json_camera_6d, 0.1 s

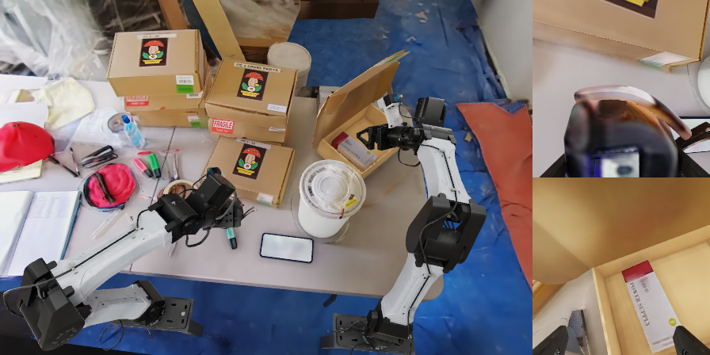R 315 -133 927, -45 -21 87, 89 -21 41, 82. L -109 96 834, 24 7 97, 97 -4 -23, 74. Camera 916, 2 -51 -86
{"right": {"position": [0.315, -0.133, 0.927], "rotation": [-0.096, -0.956, -0.278, 0.886, -0.210, 0.413], "gripper": 0.082}, "left": {"position": [-0.109, 0.096, 0.834], "rotation": [-0.026, -0.996, 0.080, 0.971, -0.044, -0.233], "gripper": 0.074}}

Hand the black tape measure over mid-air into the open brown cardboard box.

{"right": {"position": [0.311, -0.136, 0.866], "rotation": [0.128, -0.943, -0.306, 0.826, -0.070, 0.560], "gripper": 0.082}, "left": {"position": [-0.070, 0.065, 0.805], "rotation": [-0.025, -0.989, -0.143, 0.902, 0.039, -0.430], "gripper": 0.061}}
